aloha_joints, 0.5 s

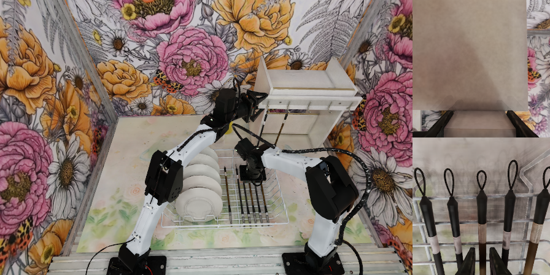R joints 32 107 72 -48 5 32, 316 -128 41, 15 -1 -99, -2 -100 1, 17. L joints -38 134 125 8 27 -91, 492 -166 333, 43 -90 -1, 1 -1 100, 59. Camera -137 63 868, 65 -1 -76, -2 -100 -1
[-0.656, 2.330, 2.185, 0.135, 0.471, -1.580, 0.64, 0.554, 1.861, 1.258, -0.839, 0.081, 0.564, 0.19]

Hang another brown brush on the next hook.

[-0.656, 2.330, 2.185, 0.135, 0.471, -1.580, 0.50, 0.549, 1.838, 1.287, -0.887, 0.080, 0.552, 0.00]
